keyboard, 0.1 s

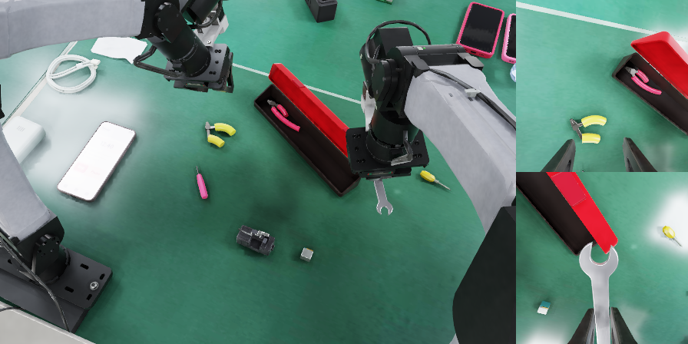R 194 567 335, 12 99 11, 99 -13 4, 16. L -65 584 524, 33 91 24, 92 -25 -28, 47. Camera 696, 1 86 51, 100 -2 0

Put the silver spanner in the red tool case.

R> a15 f4 w6 q5 l3 x15
